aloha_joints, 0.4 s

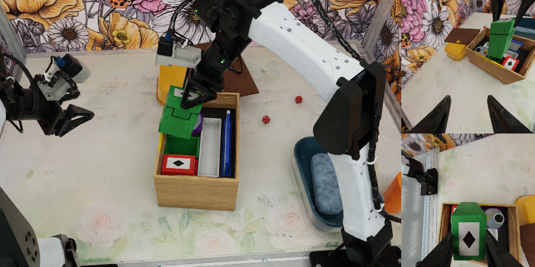R joints 37 119 128 -81 -33 -39, 302 42 244, -13 58 -80, 97 -7 -21, 48. L joints 16 69 66 -59 46 66, 285 258 254, 50 -61 -61, -84 -53 -16, 60. Camera -240 47 813, 61 -4 -79, -6 -100 0
[0.273, 1.197, 1.147, -1.032, 0.811, 1.153, 0.65, 0.650, 2.083, 2.235, -1.414, -0.576, -0.689, 0.52]

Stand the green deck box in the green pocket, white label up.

[0.275, 1.189, 1.150, -1.037, 0.816, 1.156, 0.66, 0.654, 2.081, 2.111, -1.325, -0.529, -0.665, 0.05]
